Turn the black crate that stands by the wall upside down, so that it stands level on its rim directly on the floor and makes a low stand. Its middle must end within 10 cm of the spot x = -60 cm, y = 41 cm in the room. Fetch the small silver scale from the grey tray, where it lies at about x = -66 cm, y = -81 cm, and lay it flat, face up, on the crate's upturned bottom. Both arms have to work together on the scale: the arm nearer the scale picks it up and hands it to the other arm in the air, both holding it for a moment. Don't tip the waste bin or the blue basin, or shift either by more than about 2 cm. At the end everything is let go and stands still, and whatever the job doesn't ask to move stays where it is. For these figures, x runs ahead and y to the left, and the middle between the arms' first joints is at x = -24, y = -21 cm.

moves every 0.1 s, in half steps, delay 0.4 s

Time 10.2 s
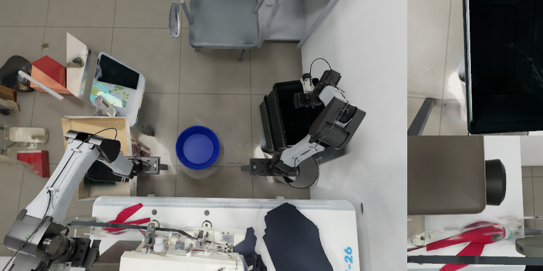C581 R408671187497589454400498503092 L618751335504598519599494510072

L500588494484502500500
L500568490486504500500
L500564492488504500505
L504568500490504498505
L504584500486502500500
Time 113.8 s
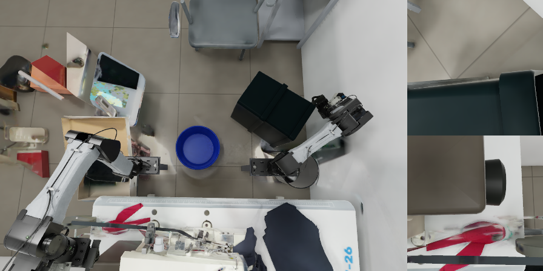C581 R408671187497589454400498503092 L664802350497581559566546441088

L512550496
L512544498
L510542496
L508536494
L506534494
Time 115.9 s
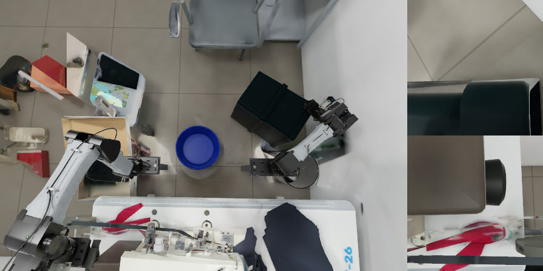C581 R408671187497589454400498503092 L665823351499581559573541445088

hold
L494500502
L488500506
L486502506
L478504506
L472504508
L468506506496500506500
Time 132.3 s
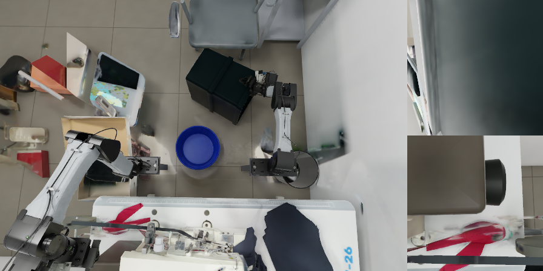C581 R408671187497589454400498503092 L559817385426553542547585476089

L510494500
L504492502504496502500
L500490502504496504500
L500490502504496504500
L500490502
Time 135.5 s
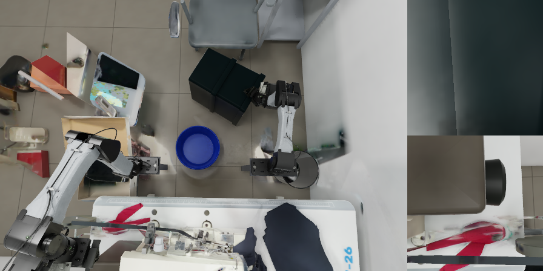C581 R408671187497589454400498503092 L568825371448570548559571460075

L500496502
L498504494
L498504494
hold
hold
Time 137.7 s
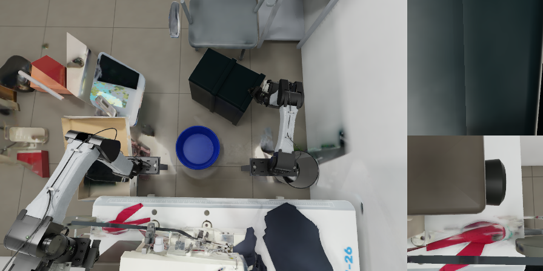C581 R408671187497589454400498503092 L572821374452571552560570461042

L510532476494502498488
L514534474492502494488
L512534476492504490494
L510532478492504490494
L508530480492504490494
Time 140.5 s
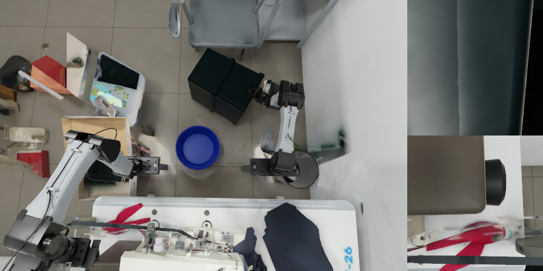C581 R408671187497589454400498503092 L571821374446565554556575466029

L496502432490510496490
L500502428492508496490
L503500426492506494490
L507500422492506494490
L509498424494504494490
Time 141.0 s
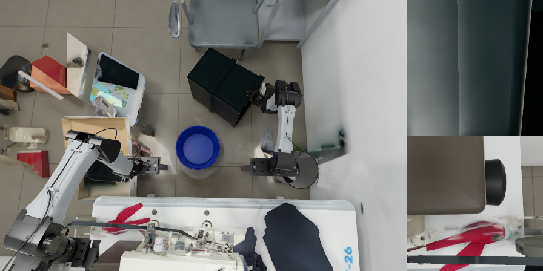C581 R408671187497589454400498503092 L568819370454567558553574459029

L509498424494502496490
L515510424494500496490
L521518426494498496490
L518520436494496496490
L518516442492496494490
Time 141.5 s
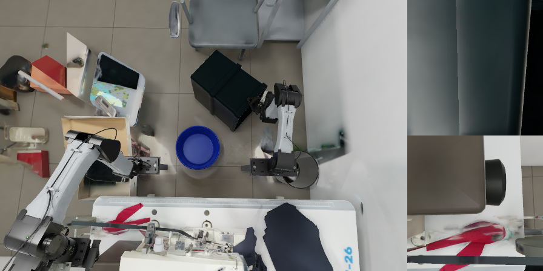C581 R408671187497589454400498503092 L569819359460567562549573453029

L520516444492496494490
L524516442492494494490
L526518444492494492490
L524516446490494492490
L520516450490494492490
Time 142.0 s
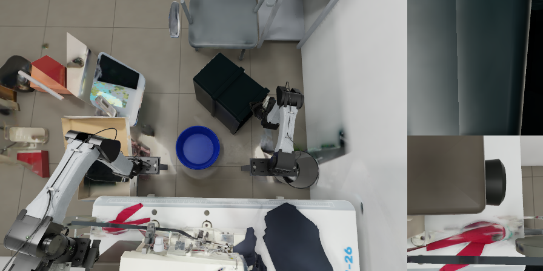C581 R408671187497589454400498503092 L572820353460566564547574453029

L520516452490494490490
L520516452490494490490
L516520456490496490490
L512524458490496490490
L508522462490498490490
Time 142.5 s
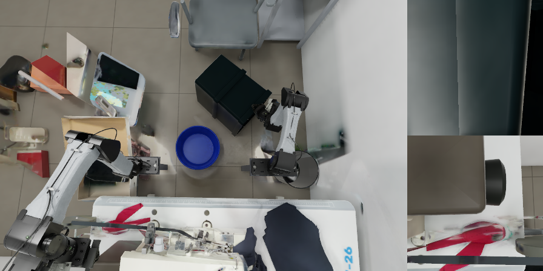C581 R408671187497589454400498503092 L576821350458565564547575454029

L508522464490498490490
L506520466490498488490
L506520466490498488490
L506520466490498488490
L506520466490498488490
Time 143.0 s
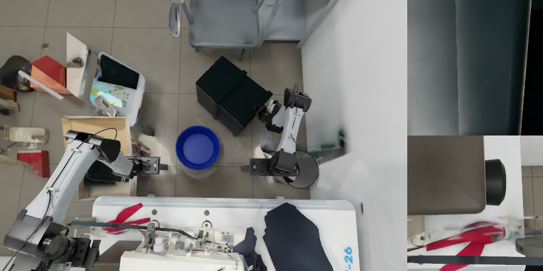C581 R408671187497589454400498503092 L578821348457564563547576455029

L506520466490498488490
L504518470490498490490
L502516476492498490490
L502514480494498490490
L502514480494498490490
L502516480494498490490
L502516478494498490490
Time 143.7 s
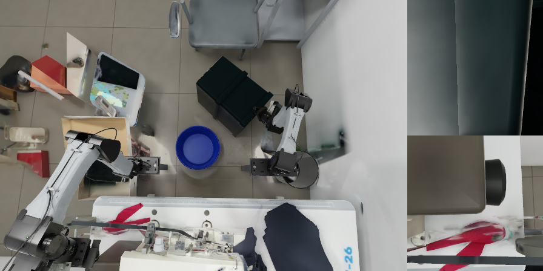C581 R408671187497589454400498503092 L578822347458565563547575454030

L502516480494498490490
L502516478492498490490
L502516480494498490490
L502514480494498490490
L502516480494498490490
L502516480494498490490
L512512488494494490490
L520510496494490490490
L530508504494484490490
L538506514498482490490
L548504522502480488490
L554504526506480486490
L564504536508480484490
L572504544510482480490
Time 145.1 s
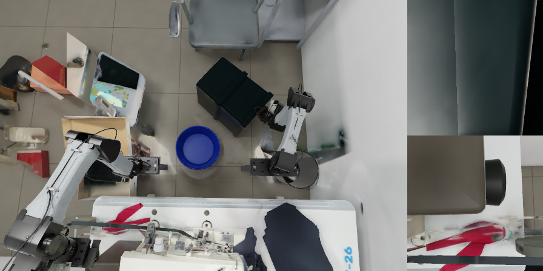C581 R408671187497589454400498503092 L579822346454567558549574454030

L580504555512482474486
L588506561514484472493
L594506571516484468486
L597506579518484468493
L601506585520484466493
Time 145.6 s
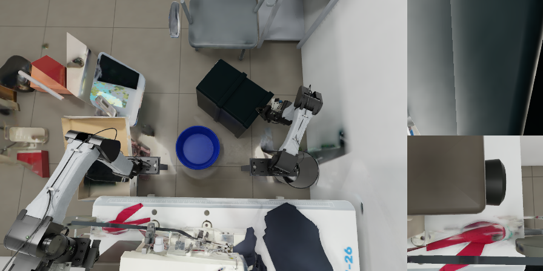C581 R408671187497589454400498503092 L582822345438564545550577460026

L603504593522484464493
L605506599524482464490
L607504607526482462490
L599506603526490460490
L589504597526498460490
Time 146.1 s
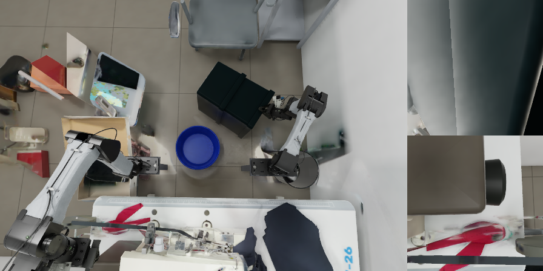C581 R408671187497589454400498503092 L586821345428561533552579466024

L589506597524496460490
L593504603524492460490
L593506603526492460490
L589506599526494458490
L587508595526496458490
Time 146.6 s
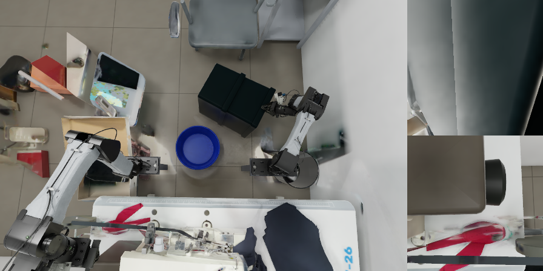C581 R408671187497589454400498503092 L590821348424559527553580473023

L581510587524500458490
L575514581524506458490
L573516575522508458490
L572518568520510458490
L572518568514510458490
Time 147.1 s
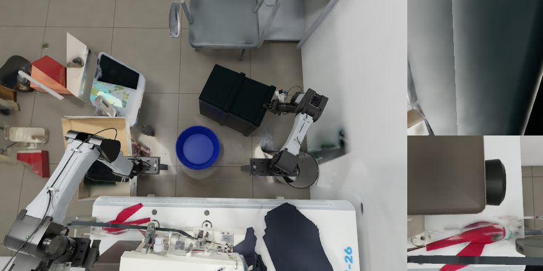C581 R408671187497589454400498503092 L593821350422558523553581476023

L574518569510508456490
L574518569508506456490
L574518569508506456490
L574518569510506456490
L574518569510506456490
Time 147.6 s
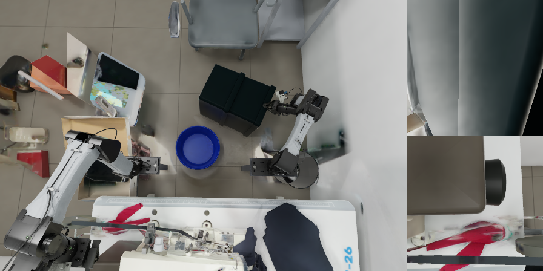C581 R408671187497589454400498503092 L593821351422556528552583480022

L574518569508506456490
L574518569508506456490
L574518569510506456490
L576518569510506456490
L574518569508506456490
L574518569508506456490
L574518569510506456490
L500500500500500500490
hold
L506498514
L510498526508500494490
L510498534510498492490
L510498536510498492490
L510498536510498490490
L510498538510498490490
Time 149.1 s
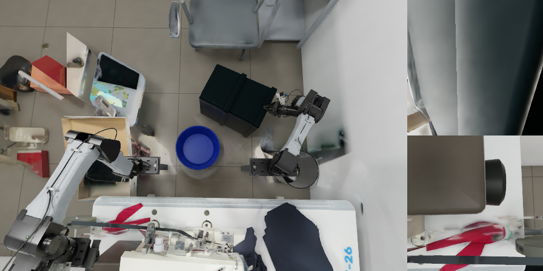C581 R408671187497589454400498503092 L593821348421555528550584477021

L510498538510500490490
L508498536510500492537
L508498534508500492537
L504490538508504498522
L498472550510508510500
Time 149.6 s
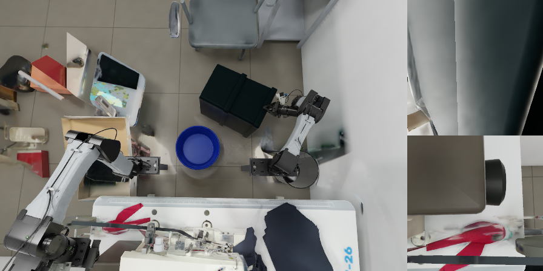C581 R408671187497589454400498503092 L593821347421554527549584477021

L496472548510510510500
L498472548510510510500
L496472548510510510500
L502472562512518504500
L509474576512524498500
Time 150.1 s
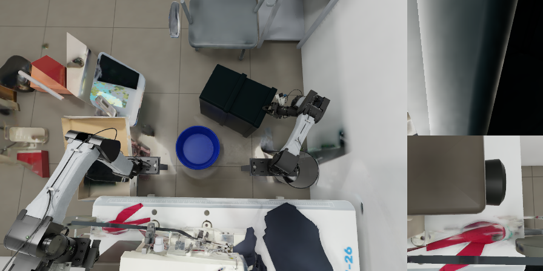C581 R408671187497589454400498503092 L594825346424561523557579479057

L515474588510530492500
L523476598508534488500
L523476598504534486500
L525478594500532484500
L525480584496528486500
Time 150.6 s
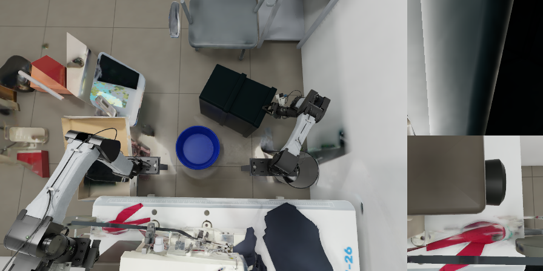C581 R408671187497589454400498503092 L594825347426561528557579480058

L524480572494524488500
L500500500500500500500
L500500500500500500500
L498500494
L496500494
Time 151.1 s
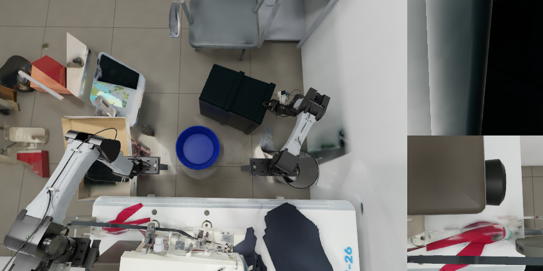C581 R408671187497589454400498503092 L595825353433563538560577479059

L498498496
L498500494496506504500
L496500494494506504500
L496488494494506504529
L496476494494506506529
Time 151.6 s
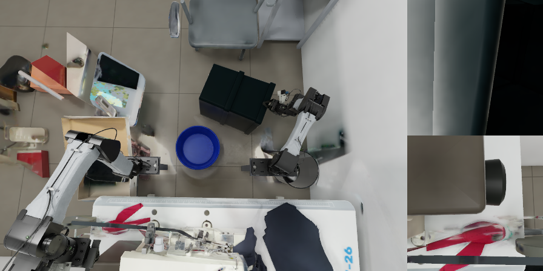C581 R408671187497589454400498503092 L596825353434564539563576484059

L496468522496510508514
L504458564502514508500
L503458580500518510500
L505458590500520508500
L507456602502520506500
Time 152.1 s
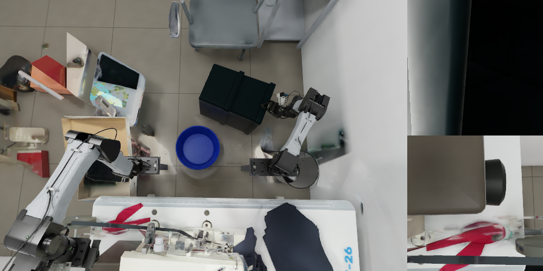C581 R408671187497589454400498503092 L595827350436568536566573481087

L509456600508516504500
L511456600510516504500
L513458596510516504500
L515456598510516504500
L515456598510516504500
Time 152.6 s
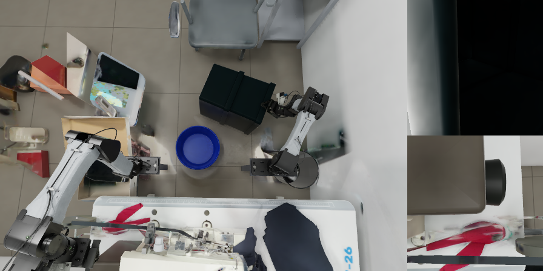C581 R408671187497589454400498503092 L595827351437569534564572473087

L517458598510516504500
L515458598510518504500
L515458592512516504500
L500500500500500500500
L500500500500500500500
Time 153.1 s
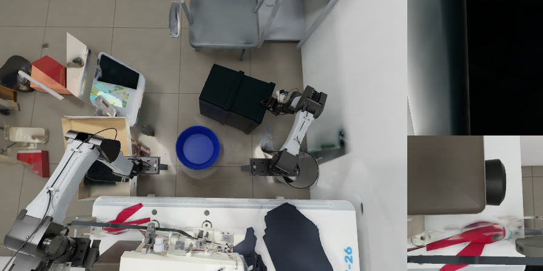C581 R408671187497589454400498503092 L595827355438571534564570470087

hold
hold
hold
hold
L492492504498506502493
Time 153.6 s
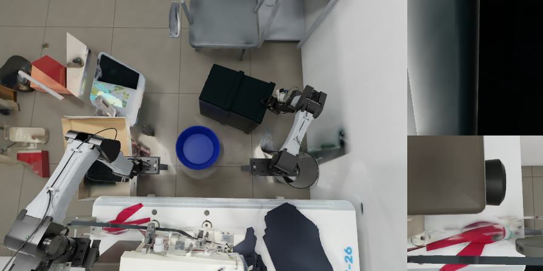C581 R408671187497589454400498503092 L595827356439572534566570473088

L486486506498506502493
L482478510496506502486
L476476510494506506486
L474474512494508506486
L472472512494508508486
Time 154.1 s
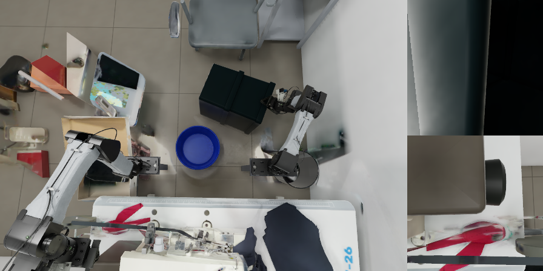C581 R408671187497589454400498503092 L595826356439571535567569475084

L474476510494510510486
L478480510494510512486
L482484508496510514486
L484486508496510514486
L488490506494510512486
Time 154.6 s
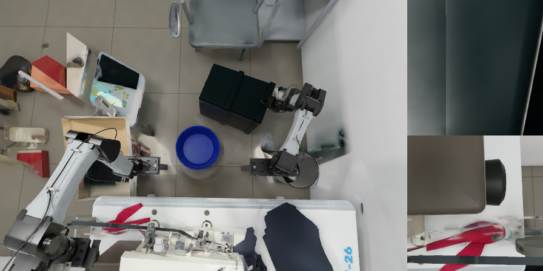C581 R408671187497589454400498503092 L593824357442574534571567476059

L492492504494510510486
L492494504494510510493
L494496502494508506486
L498498502494506502493
L498498504496506502493
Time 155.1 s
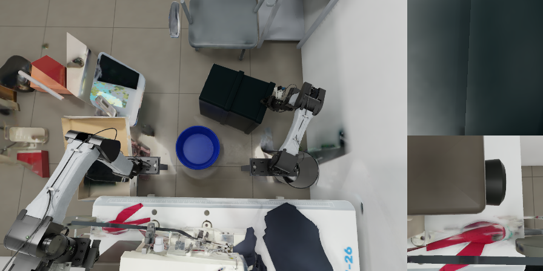C581 R408671187497589454400498503092 L591822357440572534569569476040

L496494506496506500493
L492490506496506500490
L488486510496506500490
L484482514496506500490
L478478520
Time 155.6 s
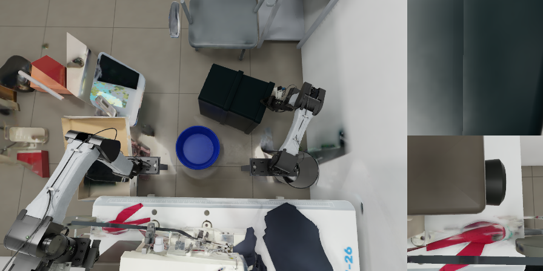C581 R408671187497589454400498503092 L590822357438571535566570474037

L474476524
L478478524
L478480524
L478480524
L476480524
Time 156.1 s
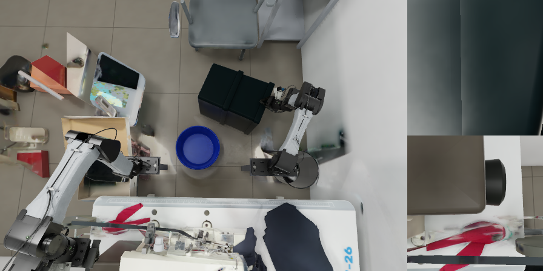C581 R408671187497589454400498503092 L589821357439571535565570472036

L474480524
L472482522
L476482520
L474482522
L474484522
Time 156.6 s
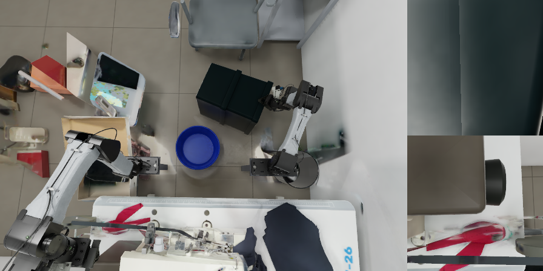C581 R408671187497589454400498503092 L586819358439572534566569471035

L474482524
L474484524
L474484524
L474482524
L474484524
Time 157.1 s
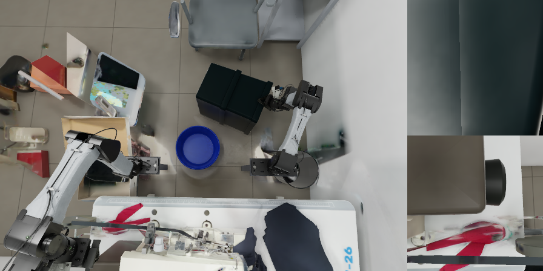C581 R408671187497589454400498503092 L586819358440572535566569470035

L474484524
L474484524
L474484524
L474482524
L474482524
L474484524
L474484524
L474484524
R506480522492504502500 L468482518500498502490
R510460542484506502500 L460482514
R514442562476510504500 L454482510500496502490
R510454552480510504500 L458482516
R510460552482510502500 L456482518502492502490
R512466554482510500500 L450482518504490500490
R514458566480512502500 L444482518504490502490
R512468554484510502500 L446480520504488502490
R518472552484502502500 L442482520504486502490
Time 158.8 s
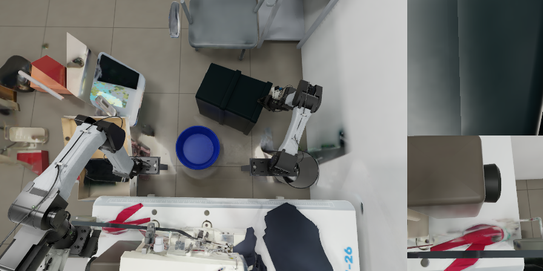C581 R410663194494582443400497507092 L585819357440572535565569469034

R526470554480494502500 L438482518504486502490
R532470560480490504500 L436482520504484500490
R542476554484478506500 L428482522504482502490
R546482548486468508500 L424482523504480502490
R546488534490462510500 L424484529506480500490
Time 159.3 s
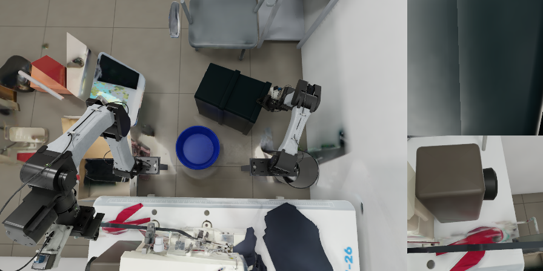C581 R414655206491573432401497510092 L583819357440572534565569469034

R546492524492458512500 L426484533506482500490
R546496520494454514500 L430484536506482500490
R544498518496454516500 L434484538506484500490
R548502516498450516500 L438484540508486500490
R554502516498448516500 L438484540508486500490
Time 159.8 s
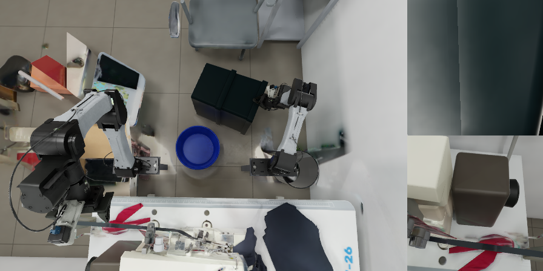C581 R424650215504564423401494490092 L577819358439573532566569470034

R556504516498448514500 L438484542506488500490
R552508516498452512500 L436484544506488500490
R546512514500456512500 L436484546508488500490
R550518516502456512500 L436484546506488500490
R500500500500500500500 L500500500500500500490
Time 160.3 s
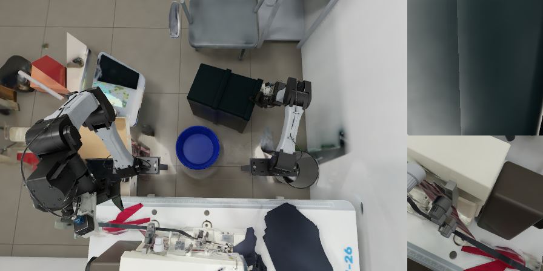C581 R433649218522563426409486461092 L572819361438573529567569473034

R500500500500500500500 L500500500500500500490
R496498498 L498502492
R504498502 L496498500
L496498500
R526508508504482500500 L496502500
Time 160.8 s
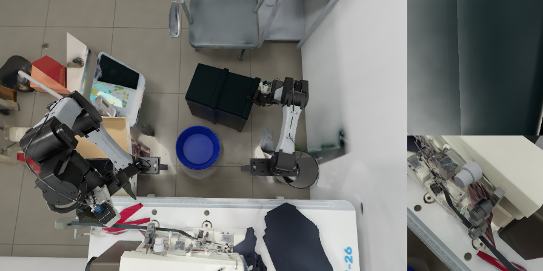C581 R443650222540564434424482437092 L569819362436572527568569475034

R552518516508466500500 L496504500
R570530524512456502500 L498508500
R574538529516456504500 L500510500
R570540530518460506500 L502512498
R566540532516462506500 L504514498
R564538540514462506500 L508516496
